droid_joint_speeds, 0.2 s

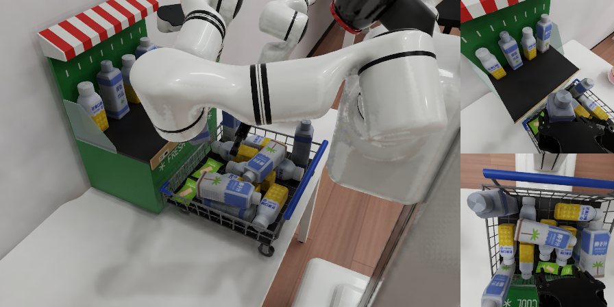R joints 83 99 -141 -99 62 89 -84, 303 -15 195, 28 3 -96, -11 99 0, 61. L joints -66 -79 114 105 -68 -85 -37, 394 42 316, 37 -30 -88, -63 -78 -1, 46. Camera 6 646 783, 33 -68 -65, -90 -44 0

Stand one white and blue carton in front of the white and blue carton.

[0.26, 0.29, 0.05, 0.31, 0.02, 0.03, 0.06, 0.00, -0.08, -0.10, 0.12, -0.23, 0.45, 0.12, -0.25, 0.97]
